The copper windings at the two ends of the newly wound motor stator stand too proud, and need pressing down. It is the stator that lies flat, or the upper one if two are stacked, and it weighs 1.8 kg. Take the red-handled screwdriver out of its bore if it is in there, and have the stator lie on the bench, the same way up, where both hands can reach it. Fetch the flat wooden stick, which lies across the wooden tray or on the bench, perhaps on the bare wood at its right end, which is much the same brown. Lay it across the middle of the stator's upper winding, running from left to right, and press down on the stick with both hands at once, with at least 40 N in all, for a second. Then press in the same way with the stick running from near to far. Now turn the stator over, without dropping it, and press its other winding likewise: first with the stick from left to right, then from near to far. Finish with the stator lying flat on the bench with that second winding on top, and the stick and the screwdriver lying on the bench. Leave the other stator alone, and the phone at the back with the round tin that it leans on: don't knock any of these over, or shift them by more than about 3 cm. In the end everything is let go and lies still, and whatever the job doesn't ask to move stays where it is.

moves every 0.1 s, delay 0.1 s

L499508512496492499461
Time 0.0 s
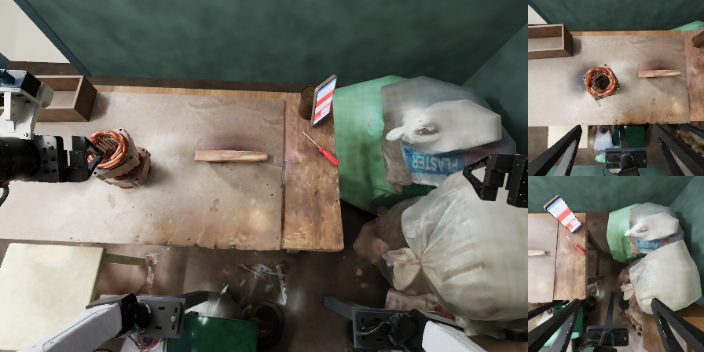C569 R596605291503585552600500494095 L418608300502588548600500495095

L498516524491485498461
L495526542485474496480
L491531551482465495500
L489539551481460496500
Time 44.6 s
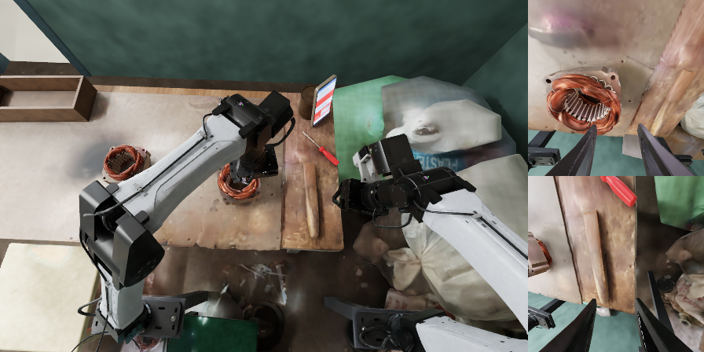C569 R550662295468594514594533491052 L495658308505600499598495518055

R488491482492491509500 L493489508508496502500
R490492487495494506500 L493488509508496502500
R492492492497496504500 L493488509508496502500
R493492495498497504500 L493488509508496502500
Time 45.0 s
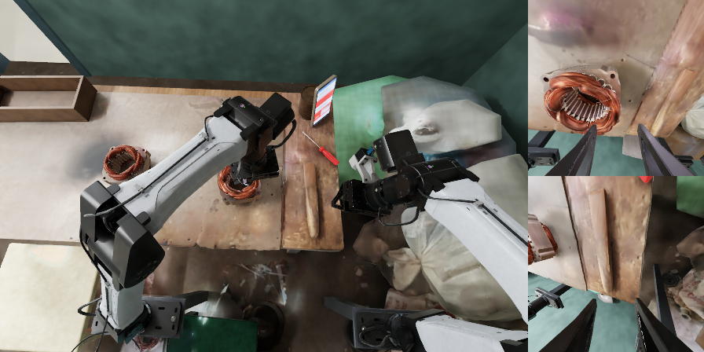C569 R548662291461592505592539494052 L495659308504600499598496518055

R494493496499498503500 L493488509508496501500
R493492497499498503500 L493488509508496501500
R493493497499498503500 L494489508507496501500
R494493497499498503500 L495492507505497502500
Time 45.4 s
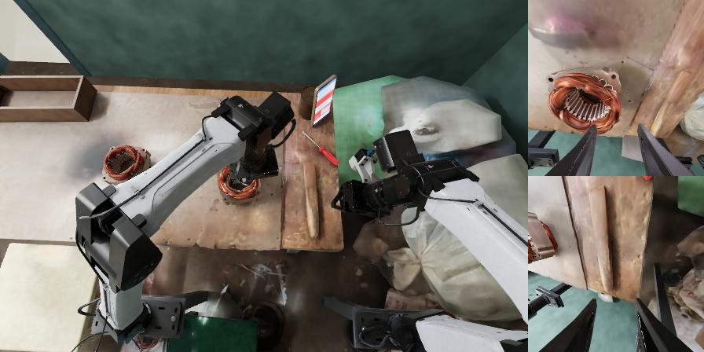C569 R548662291461592504592540494052 L495657308505600502598495519055

R494493497499498503500 L495495506505497502500
R494493497499498503500 L495495506504497502500
R494493497499498503500 L495495506504497502500
R494493497499498503500 L495495506504498502500
R495493498499498503500 L496495506504498502500
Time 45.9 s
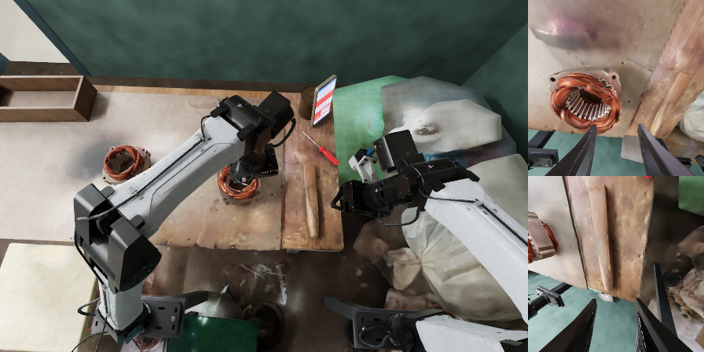C569 R548662291460592504591540494052 L495657309504600502598495519055

R496495498 L496495506504498502500
R497497498 L496495506504498502500
R498499498 L495495506504498502500
R499499499 L495495506504498502500
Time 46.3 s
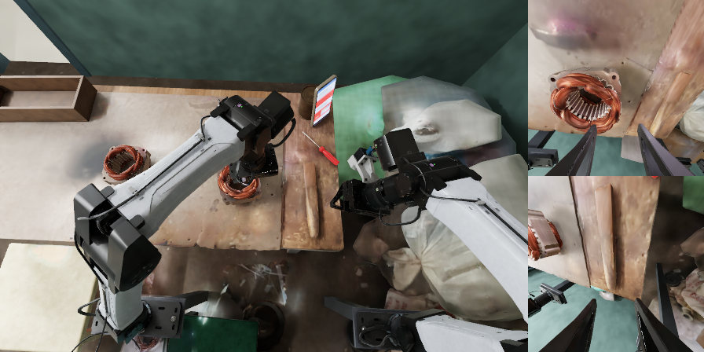C569 R547660291458591503591542495052 L495657309504600503598495519055

L496495505504498501500
L497495505504498501500
L497495505503498501500
L497495504503498501500
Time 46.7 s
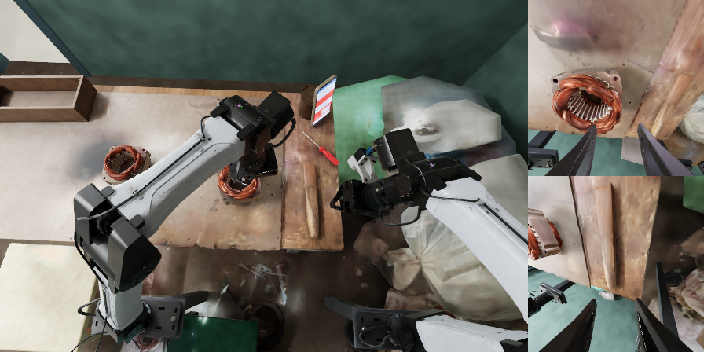C569 R547660290458591503591542495052 L495657309503600503598496520055

L497495504503498500500
L498495504503498500500
L498495504503499500500
L498495504503499500500
L498495504503499500500
L498495504503499500500
L498495504503499500500
L499495504503499500500
L499495503503499500500
L499497502
L499498501
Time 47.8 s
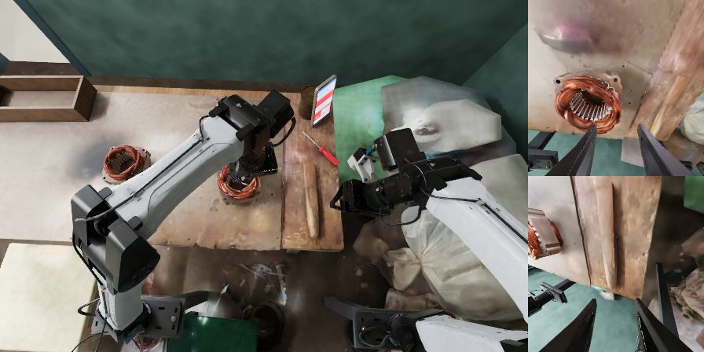C569 R547660290458591503591542496052 L494656310503600505598496520055

hold
hold
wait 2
R499500500500500501500 L499515501497499502500
R498499501500500502500 L500529503493499504500
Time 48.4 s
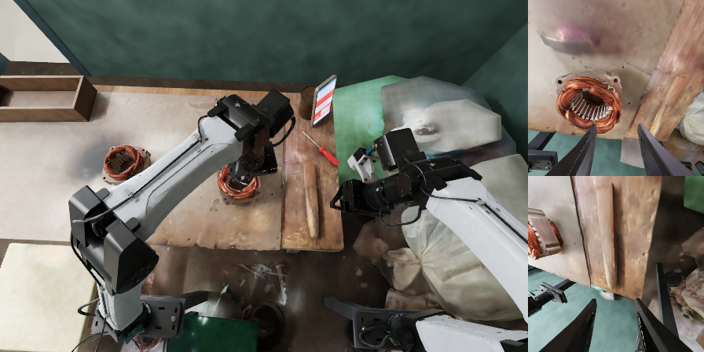C569 R547660290458591503591542496052 L494655310503600506598495520055

R497499502500499503500 L501538503492499504500
R497499503500499504500 L501547504491499504500
R497499504500499505500 L501546503493499503500
R497498504500499506500 L500543502495499501500
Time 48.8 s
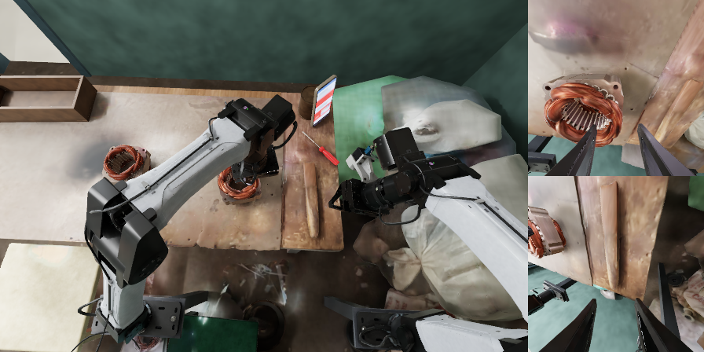C569 R546660291455590502589545497052 L495663311500600502598499521055

R496497506500499507500 L500533501496499501500
R497497507501499508500 L500525501496499500500
R496496508501499509500 L501519502497499500460
R495496508501499510500 L500517500496499500460
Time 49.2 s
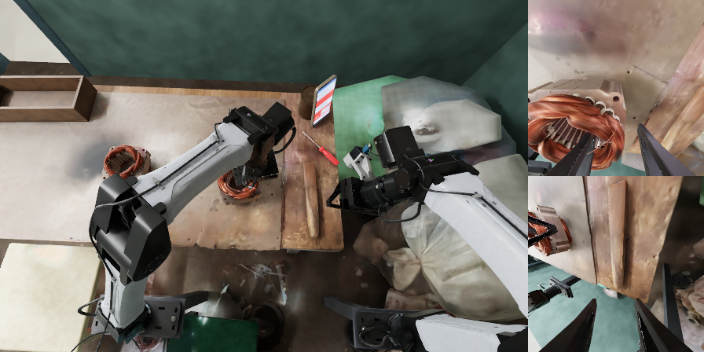C569 R544659291450587500587550498052 L495668311500600502598500521046

R494496509501498511500 L499517499495499501463
R494495509501498511500 L502516498496500500474
R494495509501498512500 L502516497496501501474
R494494509501498512500 L502516497496501501474
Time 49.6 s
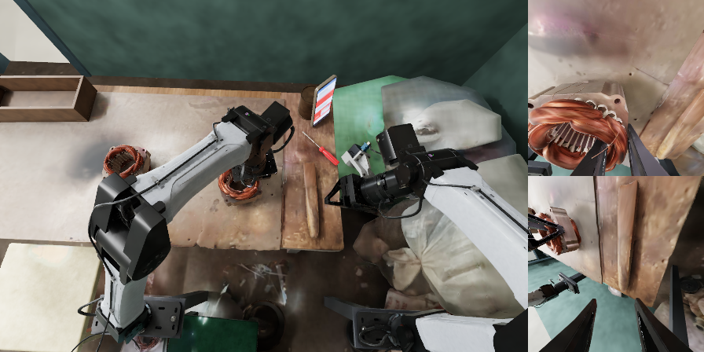C569 R542659293442582498582558499052 L494668311500600502598500522026

R494494509501498512500 L500497499499501500490
R494494509501498512500 L498478502502500498490
R494494508501498512500 L509462498506502493490
R494494508501498512500 L520447493509504488490
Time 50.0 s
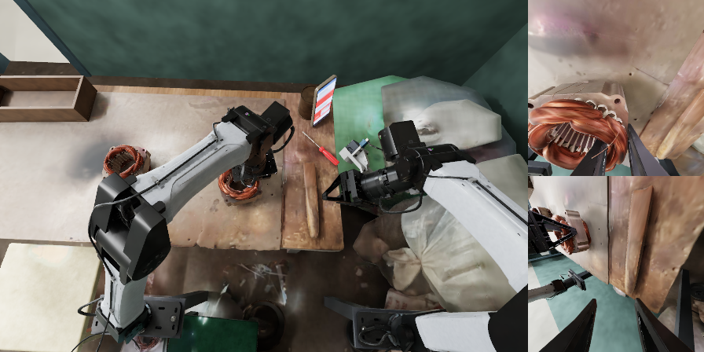C569 R541658295434575497575566501052 L494668311500600502598500522026

R494494508501498512500 L535441487511507480490
R494494508501498512500 L549435481512509473490
R494494508500498512500 L557433480514509467490
R494494507500498512500 L559433485515508463490
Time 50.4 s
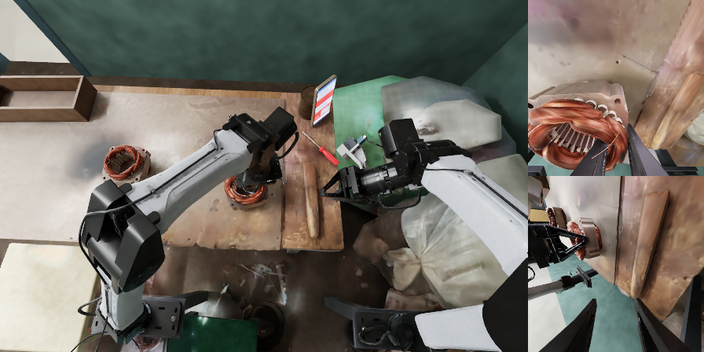C569 R538657297427568495568573503052 L500666306509600503598490517026

R494493507500499512500 L542445493513506462490
R495493505499499513500 L527456499511504462490
R495493505499499513500 L506471502507502464490
R495494506499498513500 L494487500503501466490
